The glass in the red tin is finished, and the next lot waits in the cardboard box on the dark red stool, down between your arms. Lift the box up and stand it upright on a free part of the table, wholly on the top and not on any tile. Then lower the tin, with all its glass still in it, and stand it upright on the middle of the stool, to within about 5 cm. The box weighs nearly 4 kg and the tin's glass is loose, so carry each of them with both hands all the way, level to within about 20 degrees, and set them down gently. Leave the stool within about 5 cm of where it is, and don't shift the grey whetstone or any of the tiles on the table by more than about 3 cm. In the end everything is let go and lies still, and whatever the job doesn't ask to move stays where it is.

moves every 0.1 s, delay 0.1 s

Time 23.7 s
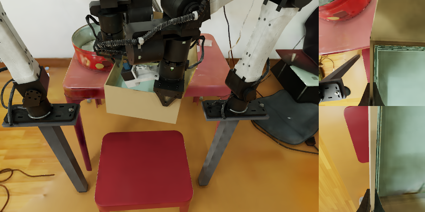C546 R513601348495600499512502599004 L472597385493596528599510490003

R507458515500505509497 L525460526513507491498
R507459512500505509497 L525462523513507491498
R506460510500505509497 L524463520513507491498
R505461508500506509497 L524464519513508491498
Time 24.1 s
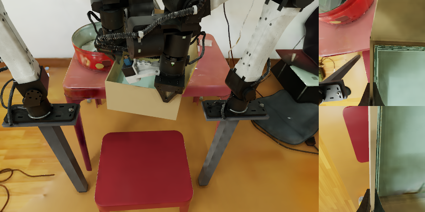C546 R513600350495600499512502599004 L473596387492596528599511490003

R505462507500506509497 L524465518513508491498
R505462507500506509497 L524465518513508491498
R504462507500506509497 L523465518513508491498
R504463507500506509497 L522466519513507491498
R502468506500505509497 L519471518513506492498
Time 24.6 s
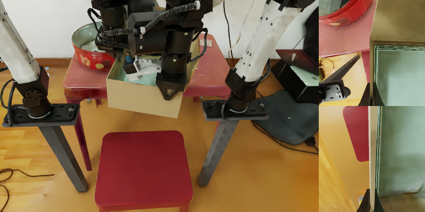C546 R515598351495600499512502599004 L474593388495596529599509489003

R498475504500505509497 L514478516512505494498
R494481503500504509497 L509485513510503496498
R491487501500503508498 L504491511508502498498
R489490500500502508498 L501493508507501499498
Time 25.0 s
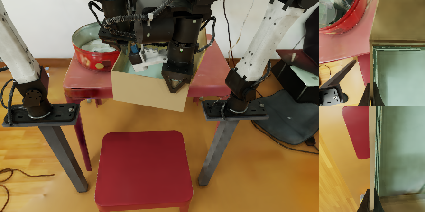C546 R518593352495600499516502599004 L478589390501594533599504485003

R488491500500501508498 L499494507506500500498
R489491500500500508498 L499495506504499499498
R489491499500500508498 L498496505503499499498
R489492499500500508498 L498496503
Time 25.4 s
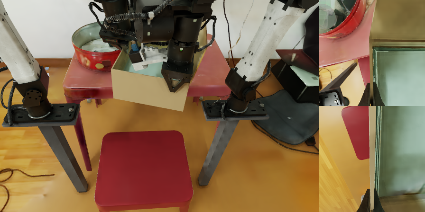C546 R517593352494600499517502598004 L479588391501593537598505483003

R489492499500499507498 L498497502
R489492499500499507498 L497497502
R490492498500499507498 L498498501
R490493498500499507498 L498499500
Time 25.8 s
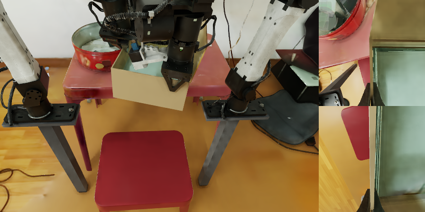C546 R517593352494600500518501598004 L479588392502592538598505483003

R490493498500499507498
R490493498500499507498
R490493497499499507498
R490493497499499507498
R491494497499499506498
R491494497499499506498
R491495497499499506498
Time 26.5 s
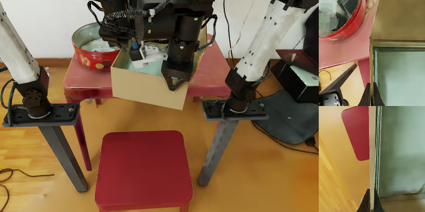C546 R517592352493600500518501598004 L479587392502592539599504484003

R491495497499499506498
R492496498500499505498
R492497498500499504498 L499502500
R493497498500499504498 L499502500
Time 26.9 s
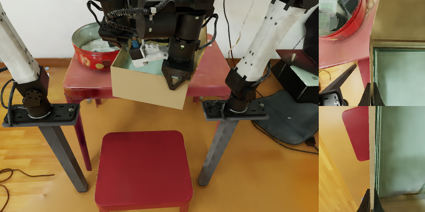C546 R517592352492600500518502598004 L479587392503592539599504484003

R493497498500499504498 L500502499
R493497498500499504498 L500502499
R493497498500499504498 L500502499
R492497498500499504498
R492497498500499504498 L500502500
R493497498500499504498
R493497498500499504498
R493497498500499504498 L500502499
R496498507500495504498 L502502508
R500499517500492503498 L505502517500498500498
R505501531500490503498 L509503530
R510504541501488502498 L513505540500498500498
R510508533502489502498 L515506533
R511511532502490500497 L519510534499500500497
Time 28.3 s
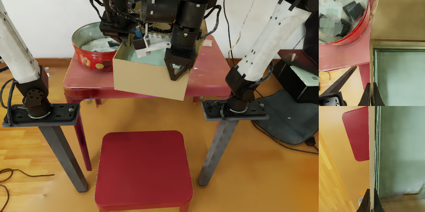C546 R518590362490599497513504599004 L478586400501592540599504489003

R509513531501491501497 L519512535
R506514531500491501497 L516513535498502502498
R507516535500491501497 L518514539498502501498
R507517536500491502497 L518515540
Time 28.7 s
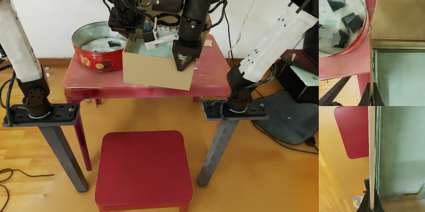C546 R523590373491600497510503599004 L482587409500591541600504492003

R505517531499491502497 L517515537497502501498
R505518532499492502498 L518516538497503500498
R504519533499492503497 L517516539497503501498
R503519530498492504497 L516516536496503501498
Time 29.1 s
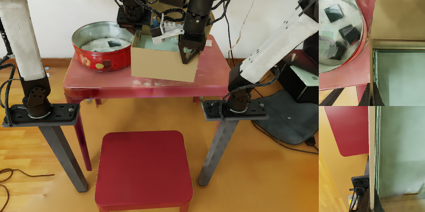C546 R528592385492600497508503600004 L486590420498591541600504494003

R504520532499492504497 L518517538496503500498
R506521534499493503497 L519518538496503500498
R504521531499493504497 L517517535496503500498
R507523532499491504497 L517519535496501500498
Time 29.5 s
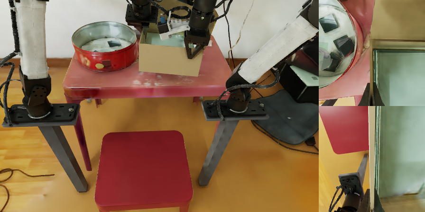C546 R534595395492600497507503600004 L491592431498591541600505495003

R509525533498491504497 L516521534496499501498
R505524529498490505497 L513520530496498501498
R509526525498487504497 L512521523496495501498
R512528522497486505497 L511522516496492501498
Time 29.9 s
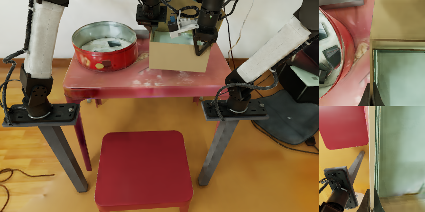C546 R542597404494600498505503600004 L499595439498591542600503497003

R513530517497485506497 L511522507497490501498
R514531511497484506497 L512522500498489501498
R507535505497486506497 L507524496498490501498
R501537502498489507497 L505524495499493502498
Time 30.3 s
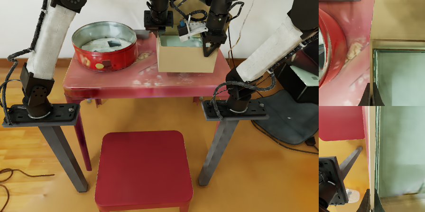C546 R550602409495600496496504600004 L504601440496592540600502506003

R494540501499493508497 L501524498500496502498
R491541501499495508497 L498524501
R490541501498496507497 L497524502500500501498
R491539501498497506497 L498522503
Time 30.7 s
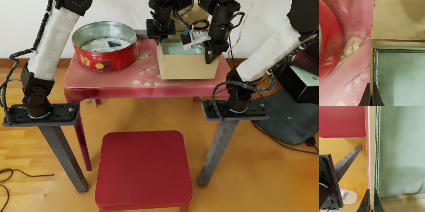C546 R552609409494600496493504600004 L505608438492592539599504510003

R491535500497497506497 L498518504
R492533500497497505497 L497516504499501501498
R493531498496497505497 L496515503
R494531495495496504497 L495516501497501502498
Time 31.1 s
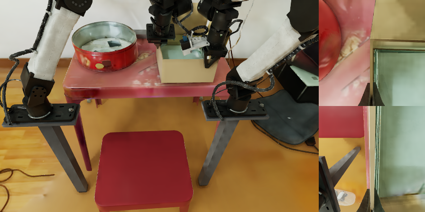C546 R552613409494600497492502600004 L505611438492591541599504511003

R497527496494497504498 L498515501496501501498
R499524496494497504498 L500514501496501501498
R501522496495498503498 L502513501496501501498
R502521497495498503498 L504513502496501501498
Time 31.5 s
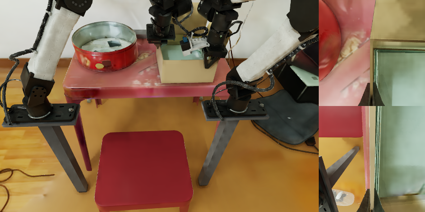C546 R552614410494600498491501600004 L505611438492591542599504511003

R503519497495499503498 L505512502496502501498
R504517497495500503498 L507512503496502501498
R503517496495500503498 L505512502496502501498
R501517495495500503498 L503512501496502501498
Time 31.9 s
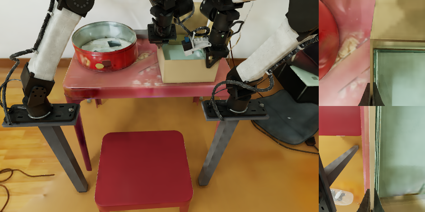C546 R554614411495600499491501600004 L506611439492590542599503512003

R499517494495500503498 L501512501496502501498
R498517494494500503498 L501512500496502502498
R498517494495500503498 L501512500496502502498
R498517494495500503498 L501512501496502502498
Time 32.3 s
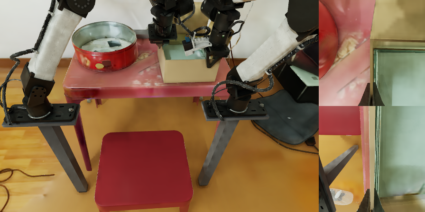C546 R554614411495600499491501600004 L507611439492590542599503512003

R498517494495500503498 L500511500496502501498
R497515494495500503498 L500511500496502501498
R497513493494500503498 L499510499496502501498
R497510493494500502498 L499509498496502501498
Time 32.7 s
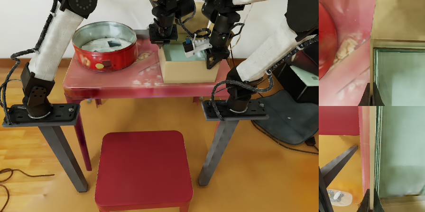C546 R555615412494600499490500600003 L507611440491590543599504512003

R497509493494500502498 L499509498496502501498
R497509493494501502498 L499509498496502500498
R497509493495501501498 L499509498496502500498
R498509493495501501498 L499508498496502500498
R498509493495501501498 L499509498496502500498
R498509493495501501498 L499508498496502500498
R498509493495501501498 L499508498496502500498
R498509493495501501498 L499508498496502500498
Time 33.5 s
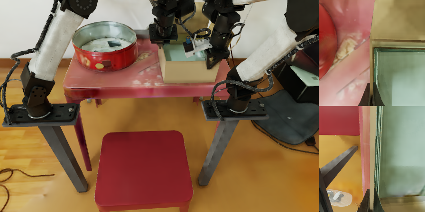C546 R555616412494600499490500599003 L507612440492590542599504512003

R498509493495501501498 L499509498497501500498
R498509493495501501498 L499509498497501500498
R500503495494501501540 L499503498496501501540
R501498496494500500540 L499498498496501502540
R502493493492503500540 L497497494495499501540
R501486488491505500518 L495507481491497503517
R501474484490507500510 L493504472488498504510
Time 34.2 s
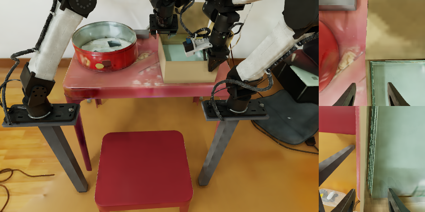C546 R554615416493600502484497599053 L508604446495588547600502507052

R502465477487507500500 L494492472488498503500
R494453477486505502500 L487481479487503502500
R486446478486503505500 L477477484486507501500
R477455479485500507500 L465486488484509501500
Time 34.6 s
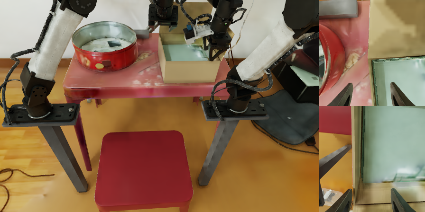C546 R553603420491599506482492598059 L506596447494588547600506502057

R472470478482499508500 L460490489484511498500
R470482477481498508500 L463490488484512496500
R468487480482498507500 L466499484484513496500
R465487483484498506500 L470508484483514496500
